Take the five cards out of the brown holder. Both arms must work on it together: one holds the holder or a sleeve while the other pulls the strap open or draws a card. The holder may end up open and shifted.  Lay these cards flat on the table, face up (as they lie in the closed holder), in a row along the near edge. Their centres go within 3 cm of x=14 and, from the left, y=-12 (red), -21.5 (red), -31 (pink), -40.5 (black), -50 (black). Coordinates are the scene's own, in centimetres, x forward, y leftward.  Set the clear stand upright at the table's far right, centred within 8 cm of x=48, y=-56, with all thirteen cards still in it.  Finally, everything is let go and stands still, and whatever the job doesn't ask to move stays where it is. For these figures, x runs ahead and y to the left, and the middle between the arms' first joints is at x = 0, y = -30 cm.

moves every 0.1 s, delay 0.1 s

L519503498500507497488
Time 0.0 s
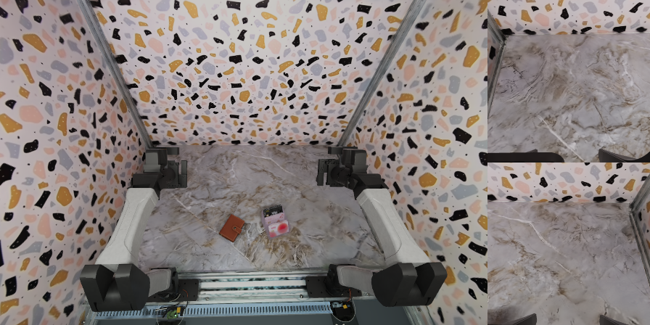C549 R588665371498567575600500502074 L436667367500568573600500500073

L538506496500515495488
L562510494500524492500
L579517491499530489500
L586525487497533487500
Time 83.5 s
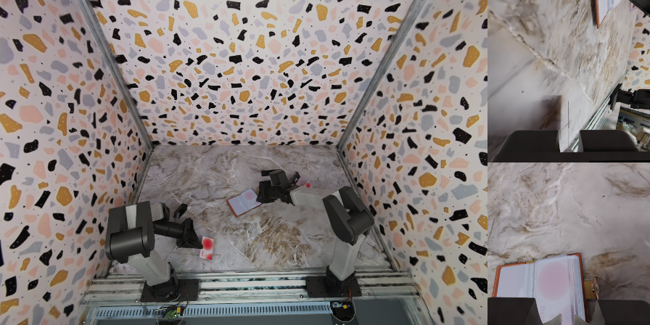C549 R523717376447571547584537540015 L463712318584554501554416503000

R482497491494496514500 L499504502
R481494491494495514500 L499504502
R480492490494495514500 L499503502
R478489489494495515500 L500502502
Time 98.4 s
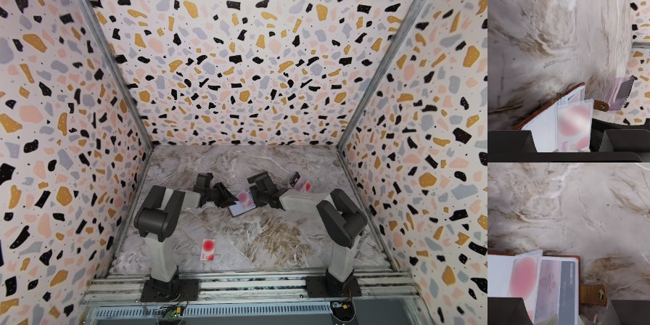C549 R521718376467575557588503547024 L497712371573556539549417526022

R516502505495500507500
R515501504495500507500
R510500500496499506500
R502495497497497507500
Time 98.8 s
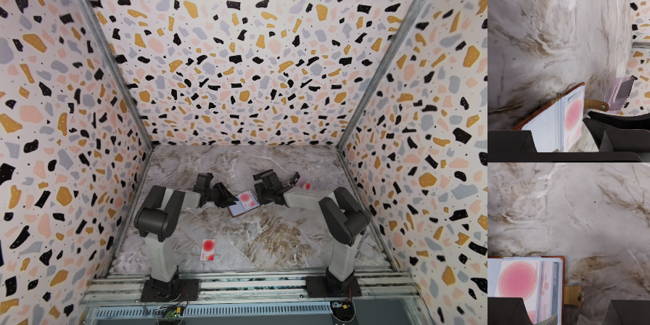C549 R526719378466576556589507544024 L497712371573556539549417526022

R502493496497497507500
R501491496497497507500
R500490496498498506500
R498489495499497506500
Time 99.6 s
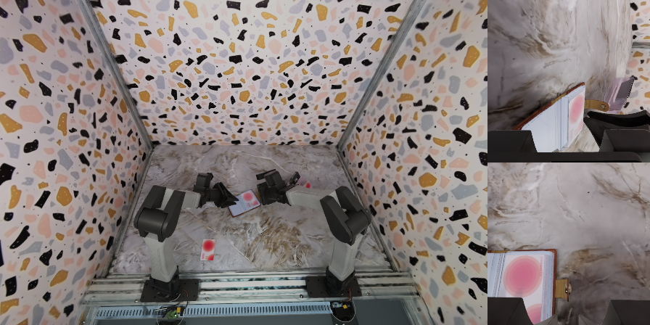C549 R529720378467578552590509543024 L497712371573556539549417526022

R492485500502497508500
R492485500502497507500
R492485501503498506500
R492486502503499505500
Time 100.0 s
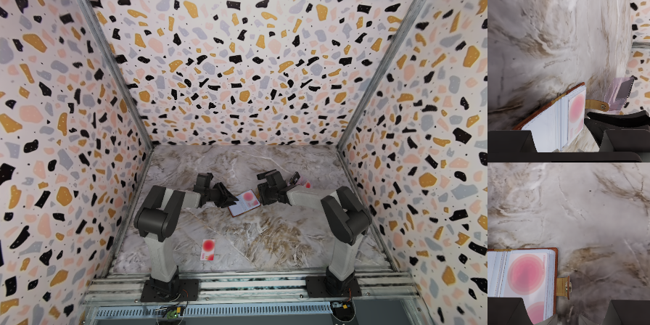C549 R529720377464578551589512544024 L497712371573556539549417526022

R494486505504499504500
R495489506503500503500
R496493505503500502500
R498496505
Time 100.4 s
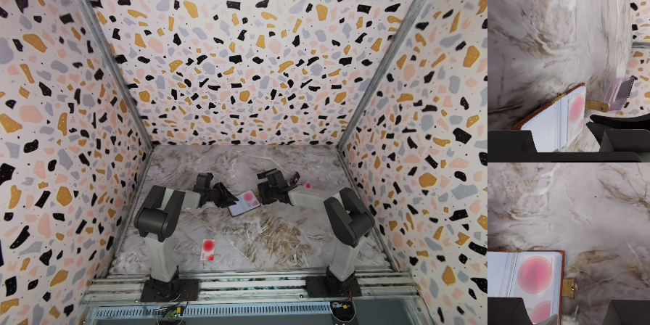C549 R528717377461576551588514546024 L497712371573556539549417526022

R498497504
R499498503
R500499503
R500499502
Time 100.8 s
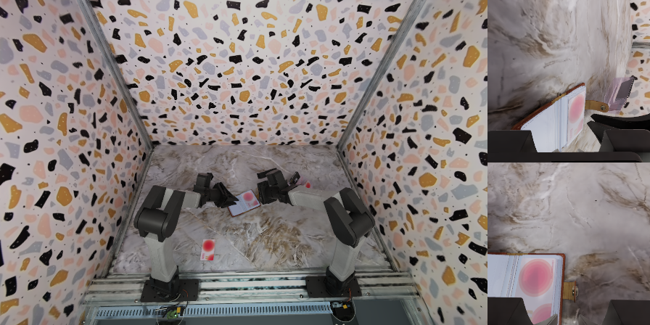C549 R527717377460575552587514546024 L497712371573556539549417526022

hold
R496501499500503500500
R493501497500505500500
R491502496500504500500
R490504496500504500500
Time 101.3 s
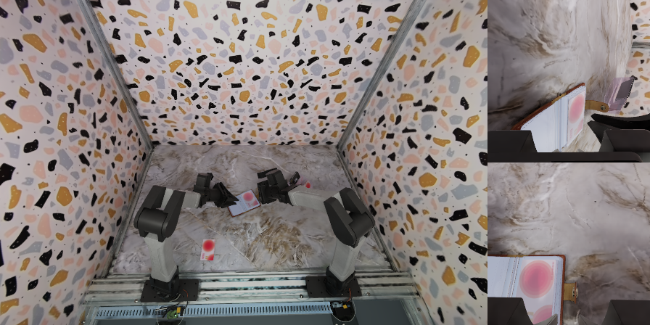C549 R527717377460575553588515545024 L497712371573556539549417526022

R492505497
R496507499500503499500
R500509499500503498500
R501512498499502498500
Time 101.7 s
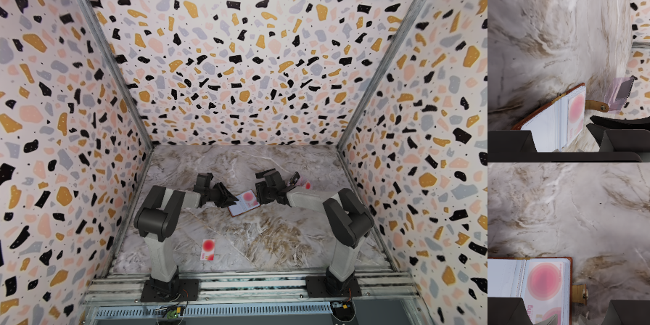C549 R524716377459574554588516544024 L497712371573556539549417526022

R502515496499502497500
R503518494498502497500
R503518493498502497500
R503518492497502497500
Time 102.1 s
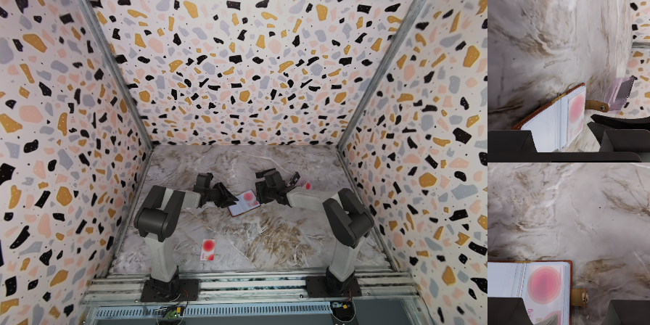C549 R524716377459573555588516544024 L497712371573556539549417526022

R502517493497502497500
R500516493498502497500
R499516492497502496500
R498516490497501496500
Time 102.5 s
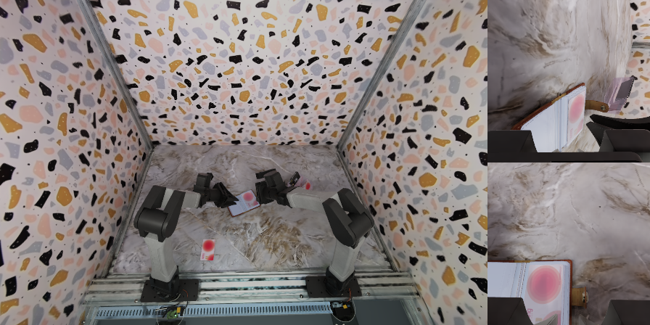C549 R523716377459572555588516544024 L497712371573556539549417526022

R497516490498502494500
R497516490499502492500
R497515491501502488500
R497515491502503484500
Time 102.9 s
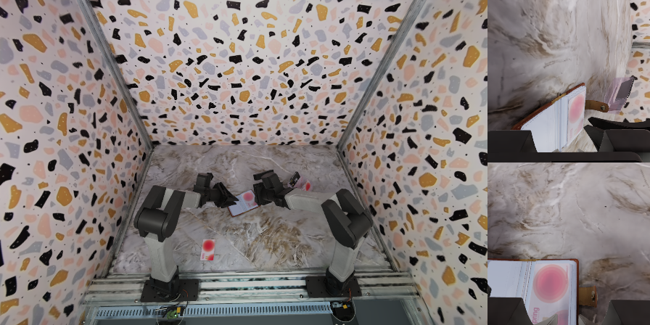C549 R521716376460572556588514545024 L497712371573556539549417526022

R500514494502503485500
R504515496500503487500
R509517497498503489500
R511520497496503490500
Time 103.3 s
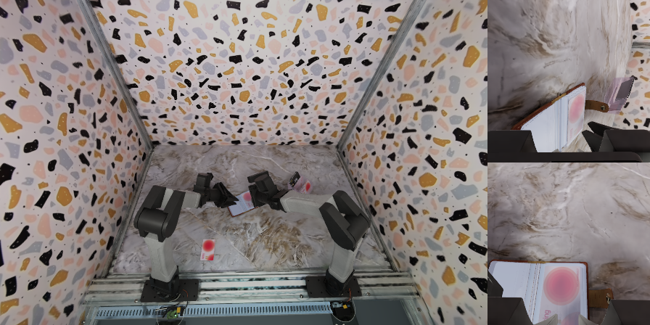C549 R519715375465571561589506545024 L497712371573556539549417526022

R510520495495502491500
R508520495495501492500
R507517494496500493500
R505511494497500495500
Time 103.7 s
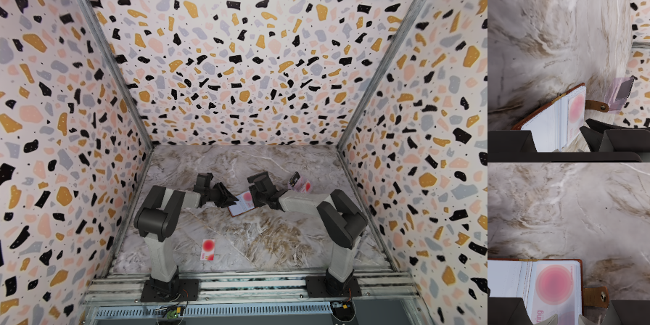C549 R520718375469574560590503543024 L497712371573556539549417526022

R504507495498500496500
R504507495498500497500
R504507496498499498500
R504507496498499498500
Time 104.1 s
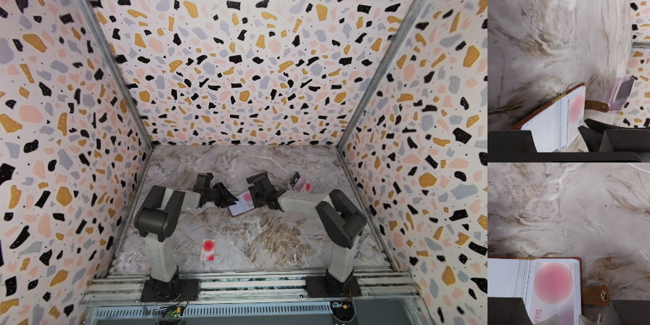C549 R520718375470574560590501543024 L497712371573556539549417526022

R503507496498499498500
R503507496498499498500
R503507496
R503507496
R503507496
R503507496
R503506496
R503506496
R503506496
R503506496
R502503497497500500500
R502499499496500502500
R504497500495500505500
R506495500494500507500
R508495502493500509500
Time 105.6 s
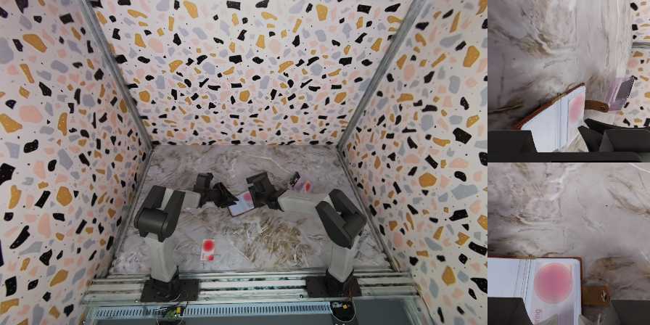C549 R520718375469574559590502544024 L497712371573556539549417526022

R510496502493500509500
R512496503494501509500
R513496503496502506500
R514497504498503504500
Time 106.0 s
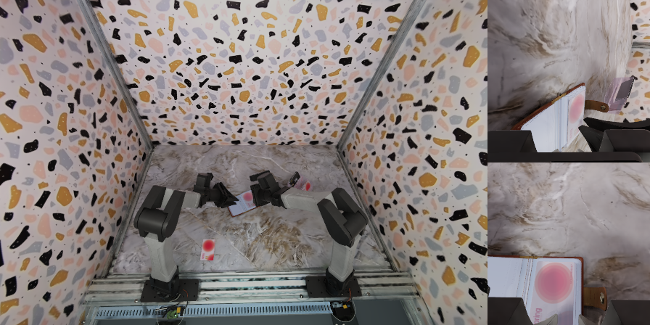C549 R521718375461575553588513546024 L497712371573556539549417526022

R514497503499504502500
R513497503500504502500
R513497503501504501500
R512497503501504501500
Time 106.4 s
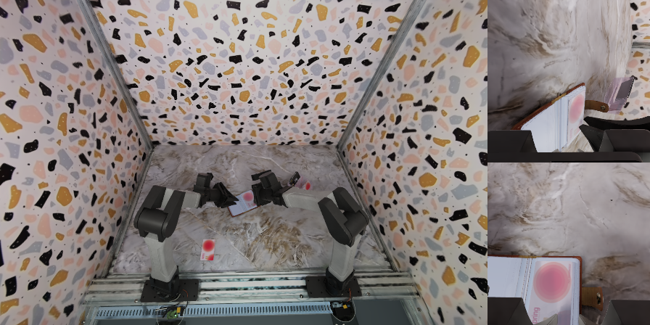C549 R521718376460575552587515546024 L497712371573556539549417526022

R513497503501504500500
R513497503501504500500
R513497503501504500500
R513497503501504500500
R513497503501504500500
R513497503501504500500
R513497503501504500500
R513497503501504500500
R513497503501504500500
R513497503501504500500
R512497503501504500500
R511492502501504500500
R510487502501504500500
R511486502501504500500
R512485503501504500500
R513488503501504500500
R513491503501504500500
R513492503501504500500
R514494503501504500500
R514495503501504500500
R514497503501504500500
R513497503501504500500
R513496503501504500500
R513496503501504500500
R514497503501504500500
R514497503501504500500
R513497503501504500500
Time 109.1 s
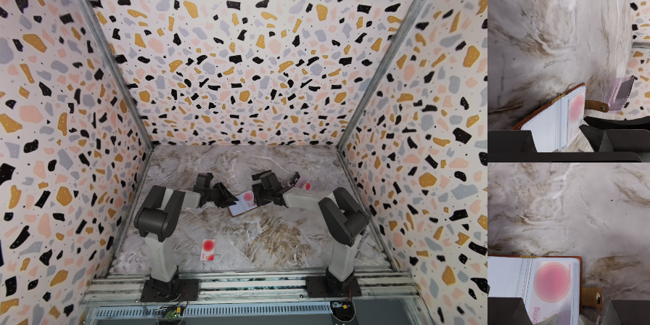C549 R521718376459575552587516546025 L497712371573556539549417526022

R511497503500504499500
R509497503501504499500
R508497503501503499500
R506497502501503499500
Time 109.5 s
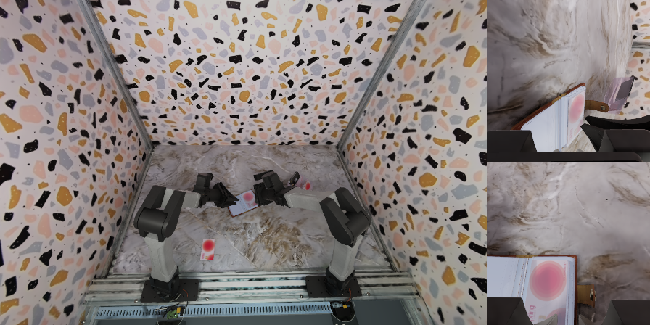C549 R523718376459575553588516545025 L497712371573556539549417526022

R503497502
R500497501
R500497501
R500497501
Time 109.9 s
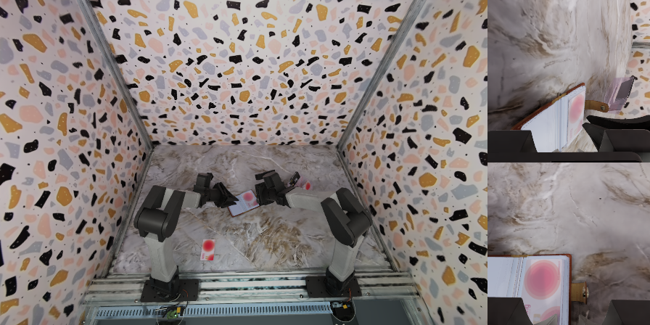C549 R524718376461575553589515543025 L497712371573556539549417526022

R499497501
R498497501
R497498501
R497497501
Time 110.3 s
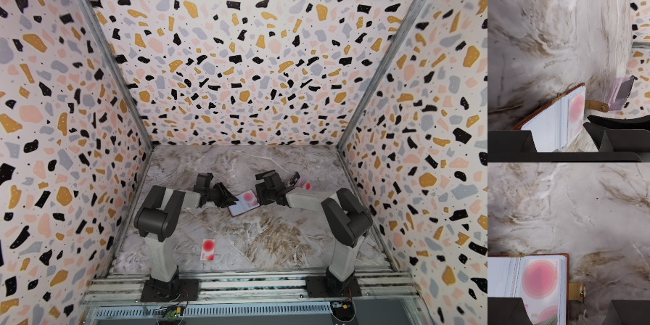C549 R525718376462575554589514543025 L497712371573556539549417526022

R497497500
R497497501
R498501499
R499504498
R500507496
R501510495
R501510495
R500509495
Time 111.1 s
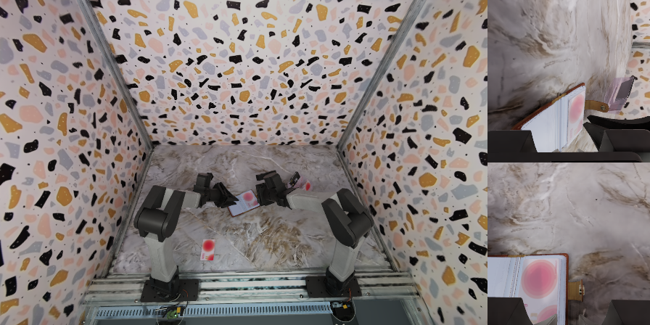C549 R525718376461574556589514543025 L497712371573556539549417526022

R499510494
R498510493
R496510493
R495509492
R492509491499499497500
R491508491500499495500
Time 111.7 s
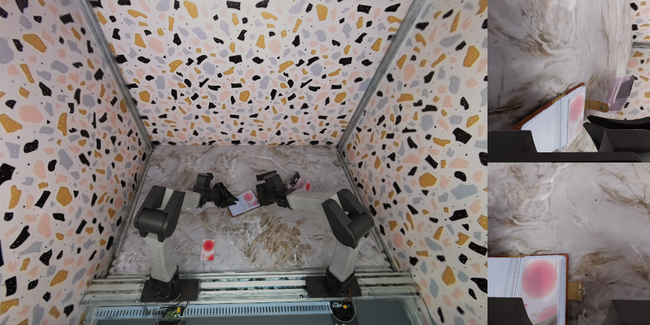C549 R525718376462573556589514542025 L497712371573556539549417526022

R489507491501499491500
R487506491502499489500
R486506491501498489500
R486507492500497493500
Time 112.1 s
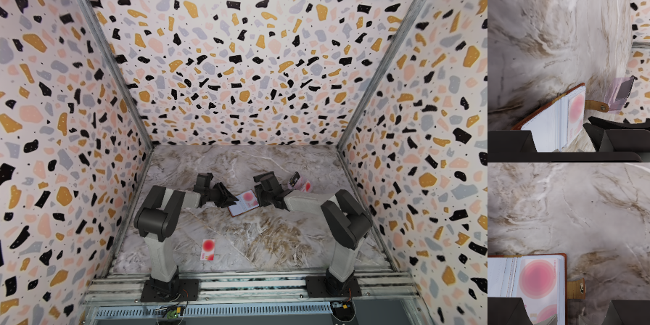C549 R525718376470574560592504540025 L497712371573556539549417526022

R486507494499496497500
R486507495498495500500
R486507496498495500500
R486507496498495501500
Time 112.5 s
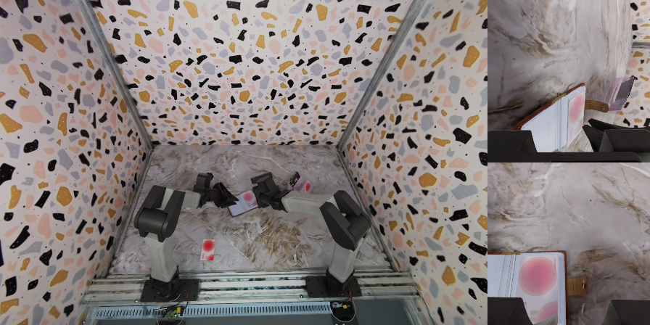C549 R525718375474574562592499539025 L497712371573556539549417526022

R486507496498495501500
R486507496498495501500
R487507496498495502500
R487507496498496503500
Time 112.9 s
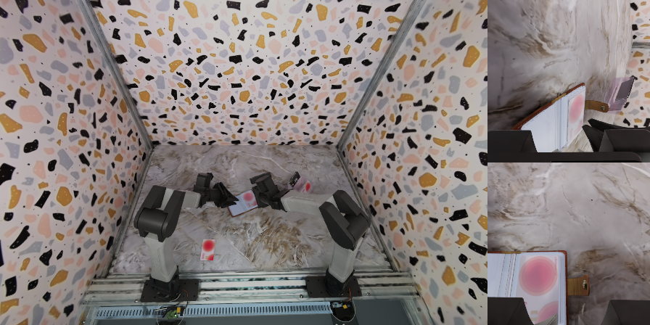C549 R525718375475575561592497540024 L497712371573556539549417526022

R488507497498496503500
R488507497498497503500
R488507497498497503500
R488507496498497503500
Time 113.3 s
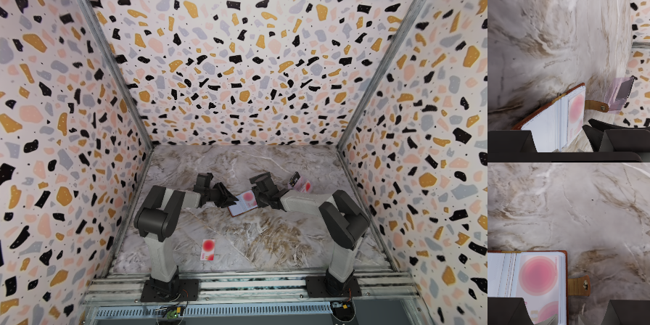C549 R525718375476575561591497540024 L497712371573556539549417526022

R488507496498497504500
R488507496498497504500
R488507496498497504500
R488507497498497504500
R488507497498497504500
R489507494498497504500
R491508492498497504500
R492509491499497504500
R492510489498497504500
R492510488498497504500
R492510487498497504500
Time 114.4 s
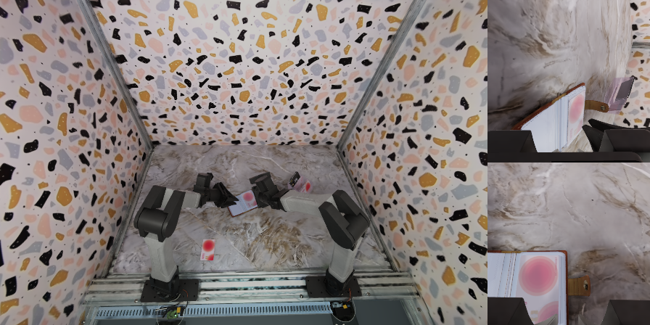C549 R525718375476575561591497540024 L497712371573556539549417526022

R491510487498497504500
R490510486498497503500
R488510486497497503500
R487509487497496504500
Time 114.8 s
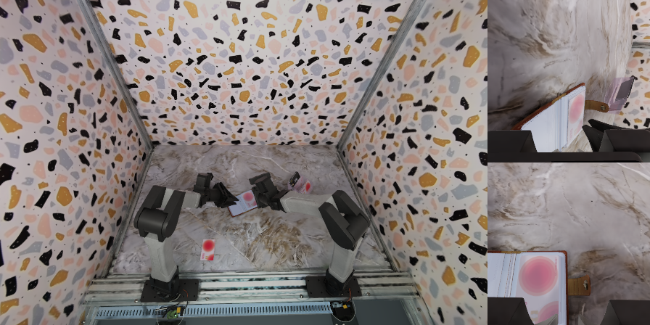C549 R525717375477574563592495540024 L497712371573556539549417526022

R487509488496496504500
R487508489496497504500
R488508490496497504500
R488508490496497504500
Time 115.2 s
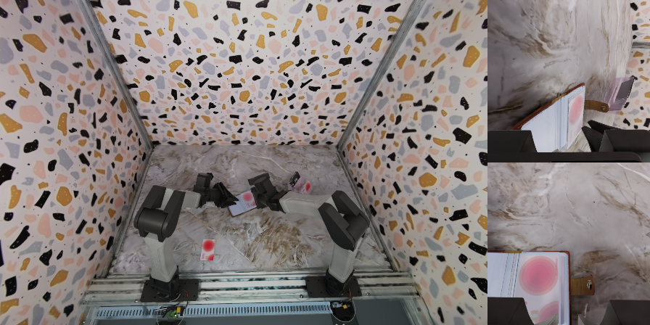C549 R524717374476574563591495541024 L497712371573556539549417526022

R489508490496497504500
R490509490496497504500
R490509490496497504500
R490508491496498504500
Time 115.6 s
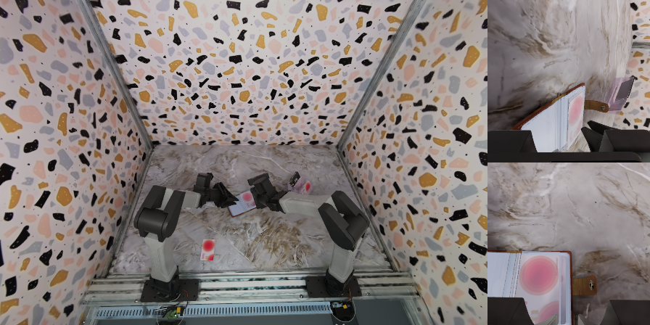C549 R524717374476574563591495541024 L497712371573556539549417526022

R492508492496498504500
R494508493496498503500
R496508494496498503500
R497508494497498502500
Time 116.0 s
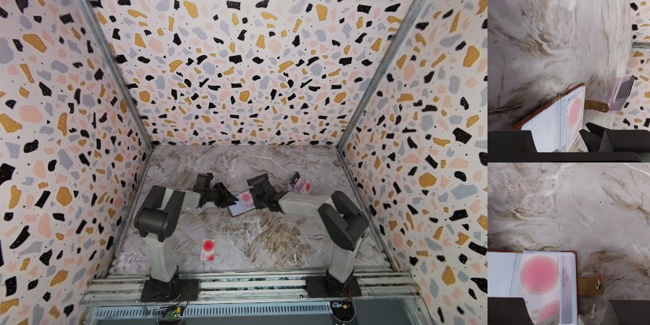C549 R522717373474574562591498542024 L497712371573556539549417526022

R498508495497498501500
R499508496
R500508496
R500508496
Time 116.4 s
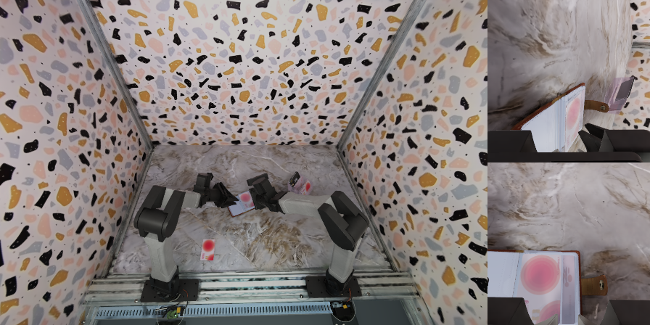C549 R521717373472574561591499542024 L497712371573556539549417526022

R500508496
R501508496
R501508496
R501508496
R501508496
R501508496
R501508496
R501508497
R502508497
R502508497
R502508497
R502508497 L506504503500501500500
R502508497 L511507506500502500500
R502508497 L512509509
R502508497 L513509508
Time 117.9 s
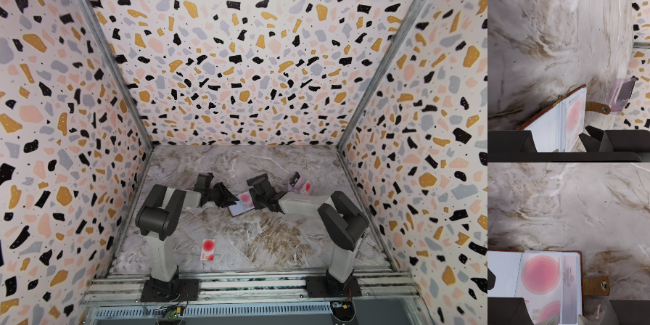C549 R521717373472574561590499543024 L498713372573556538549417527022

R502508497 L513506507
R502508497 L511503508
R502508497 L510501510503500499500
R502508497 L509500511503499500500
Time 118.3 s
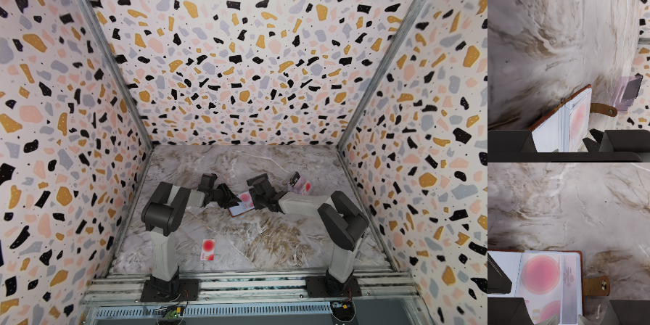C549 R521717373472574561590500543024 L501716372574557535550418527022

R502508497 L508500510503499500500
R502508497 L509500509
R502508497 L510501510
R502508497 L509501510
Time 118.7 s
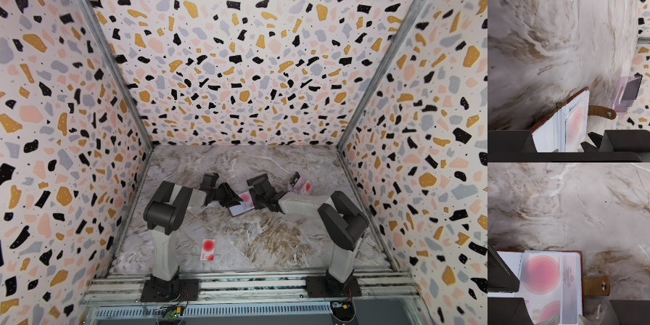C549 R521717373472574561590500543024 L503716373574557536550418526022

R502508497 L507501509
R502508497 L505500507
R502508497 L504499507
R502508497 L503499507
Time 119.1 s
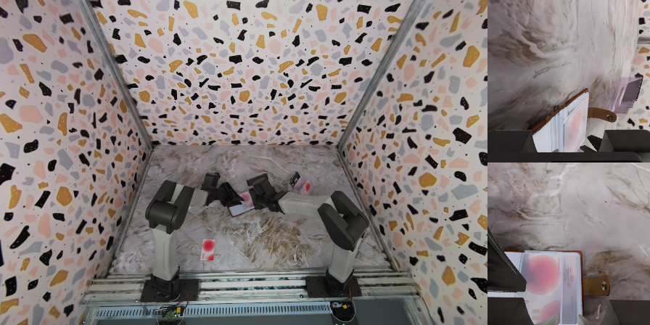C549 R521717373472574561590500543024 L504717374574557536550418526022

R502508497 L503499506
R502508497 L503499506
R502508497 L503499505
R502508497 L502499504
R502508497 L501500502
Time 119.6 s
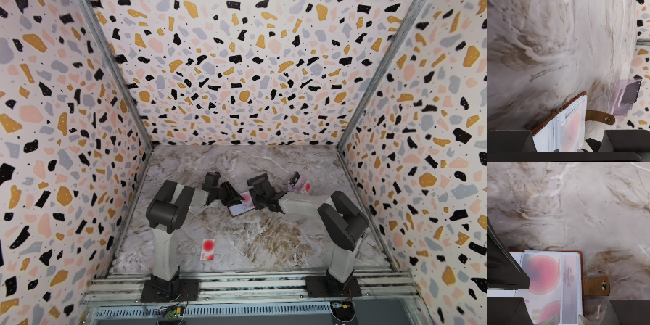C549 R521717373472574561590500543024 L505716375574556537550417525022

R502508497
R502508497
R502508497
R502508497
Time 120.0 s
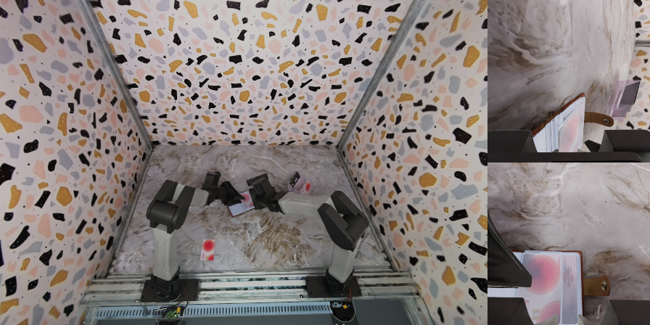C549 R521717373472574561590500543024 L505716376574556538550417525022

R502508497 L501500498501500496485
R502508497 L502499498503500493485
R502507497 L503496497505501488500
R502507496 L505490497508502484500
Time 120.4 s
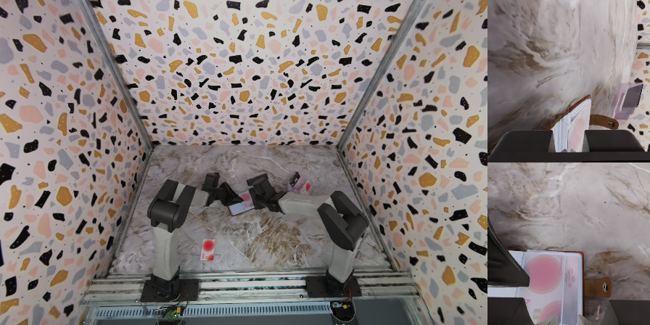C549 R521717373472574561590499543023 L504718376574554540548416525005

R502506497 L504490496508503483500
R502505497 L504489496509503483500
R502505497 L503490496509503484500
R502504497 L503489496508502485500
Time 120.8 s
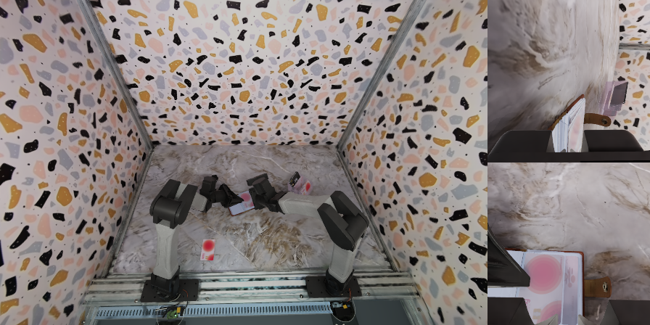C549 R521717373472574561590499543023 L504718376580543542538410521005

R502504497 L503490496507502489500
R502505497 L503491496505502492500
R502505497 L503492496503502495500
R502506497 L503493496503502496500
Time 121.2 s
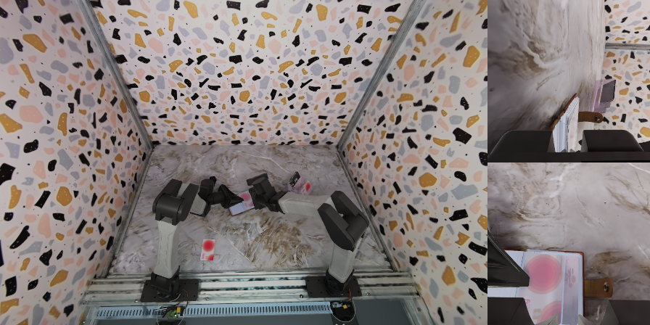C549 R521717373472574561590499543023 L504717376583534544530406517004

R502506497 L503493496503502496500
R502505497 L503493496503502496500
R502505497 L503493496502502496500
R502506497 L503494496502502497500
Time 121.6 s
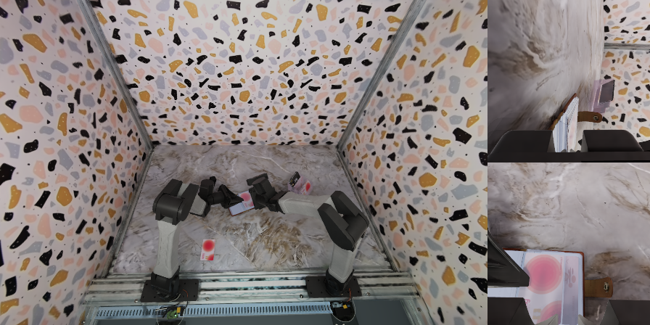C549 R521717373472574561590499543023 L504717376583534544530406517004

R502506497 L503494496502502497500
R502506497 L503494496502502497500
R502506497 L503494496502502497500
R502506497 L503494496502502497500
R502506497 L503494496502502497500
R502506497 L503494496502502497495
R502506497 L503494496502502497495
R502506497 L504493496502502497500
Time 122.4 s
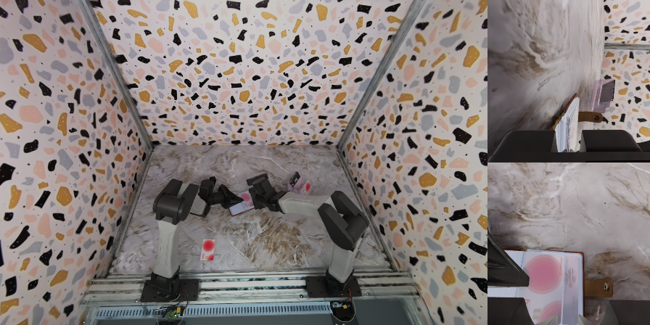C549 R521717373472574561590499543023 L504717376583534544530406517002

R502506497 L504493496502502497500
R502506497 L503493496502502497500
R502506497 L499492494502502497498
R502506497 L495492493501502497498
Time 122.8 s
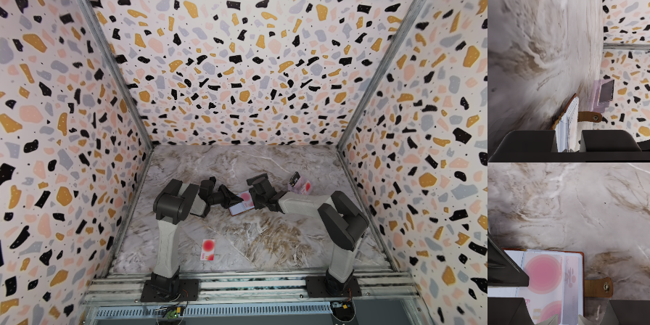C549 R521717373472574561590499543023 L504717376583533545529406515002

R502506497 L491492491501502498498
R502506497 L487491489500503498498
R503506497 L487491488499503498498
R503506497 L488491487498504498498
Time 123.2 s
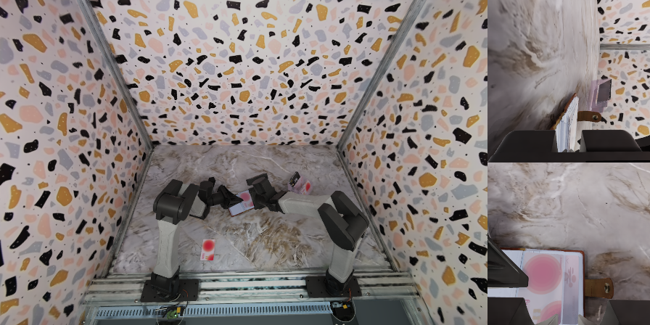C549 R520717373471574561590500543023 L504717376583531546528405513001

R504506498 L489491488497504499498
R505507498 L490492489497504499498
R506506499 L491492490498504500498
R506506499 L492492490498504500498
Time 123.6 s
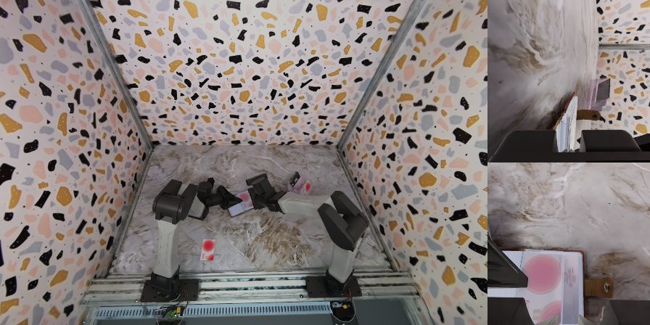C549 R519717372470574560590501544023 L503717375583530546527405513001

R507507499498501498500 L492492490498504500498
R507506499498501498500 L492492490498504500498
R507506500499502498500 L493492492498503500498
R509506500499502497500 L497492496
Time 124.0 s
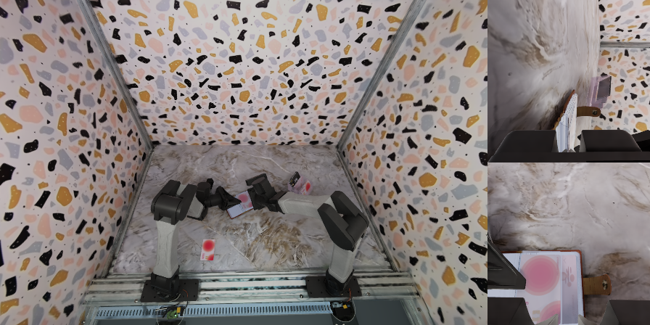C549 R518717372468574559589503545023 L501717373584531544528405514001

R511507501499503496500 L499493499
R512507502499503496500 L501494500
R513507502499503496500 L501495501
R513507502499503496500 L501495501
